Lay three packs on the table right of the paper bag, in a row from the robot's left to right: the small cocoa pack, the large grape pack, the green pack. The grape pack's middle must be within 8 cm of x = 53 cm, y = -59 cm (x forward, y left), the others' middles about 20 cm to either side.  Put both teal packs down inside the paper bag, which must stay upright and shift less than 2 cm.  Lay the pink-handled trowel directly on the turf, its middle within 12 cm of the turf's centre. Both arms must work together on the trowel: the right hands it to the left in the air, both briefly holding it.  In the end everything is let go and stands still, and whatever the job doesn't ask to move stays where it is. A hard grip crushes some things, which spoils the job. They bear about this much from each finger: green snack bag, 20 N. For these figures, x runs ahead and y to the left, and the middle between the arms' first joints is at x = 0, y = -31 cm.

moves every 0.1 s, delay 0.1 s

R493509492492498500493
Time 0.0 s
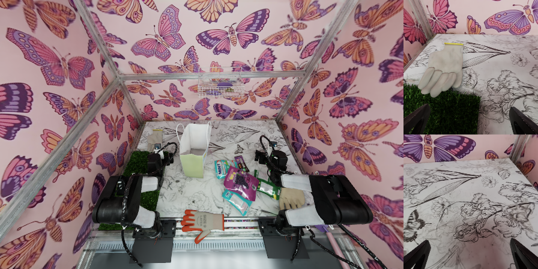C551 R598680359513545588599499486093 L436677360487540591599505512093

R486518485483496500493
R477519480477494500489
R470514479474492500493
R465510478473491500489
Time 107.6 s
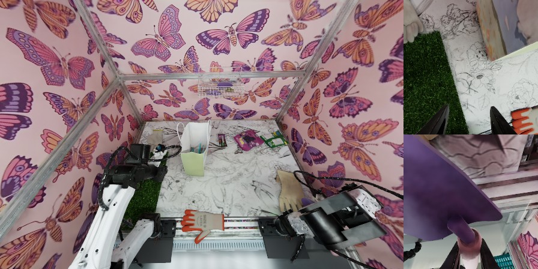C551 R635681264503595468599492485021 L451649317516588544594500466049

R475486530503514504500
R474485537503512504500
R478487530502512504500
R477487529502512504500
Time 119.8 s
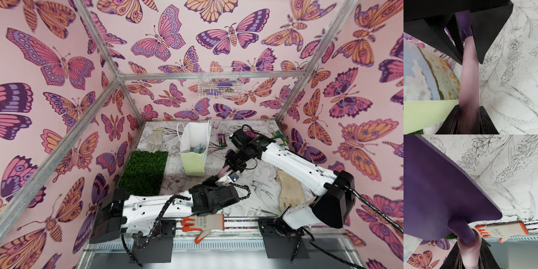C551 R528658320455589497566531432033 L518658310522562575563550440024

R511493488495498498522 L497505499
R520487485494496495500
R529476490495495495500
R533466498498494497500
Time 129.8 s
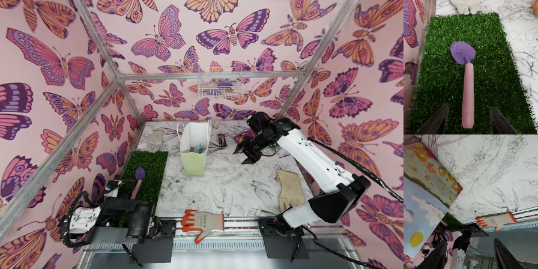C551 R542640325454589497566532432055 L404673297511567573599500486050

L499497502
L499497502
L499497502
L499498501
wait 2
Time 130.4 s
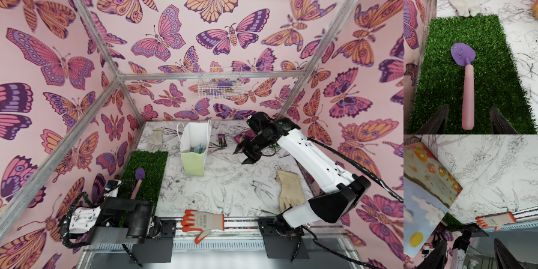C551 R542640325454589497566532432055 L404672297511566574599500486050

hold
hold
hold
hold
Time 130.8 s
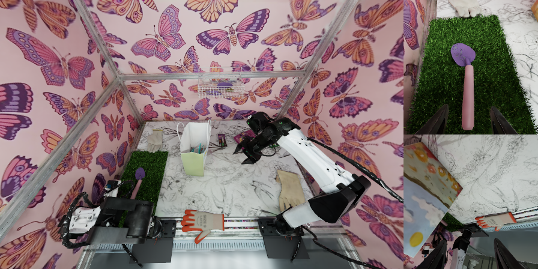C551 R542640325454589497566532432055 L404672297511566574599500486050

hold
hold
hold
hold
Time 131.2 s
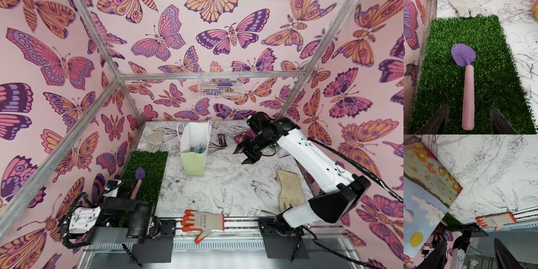C551 R542640325454589497566532432055 L403672297510566575599500486050

hold
hold
hold
hold
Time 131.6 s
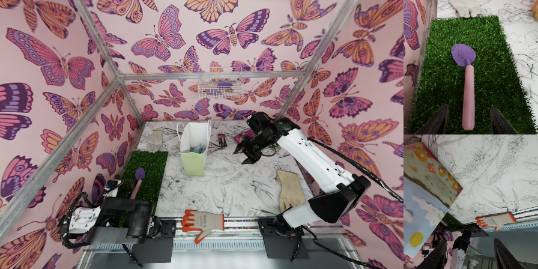C551 R542640325454589497566532432055 L403672297510566575599500486050

done
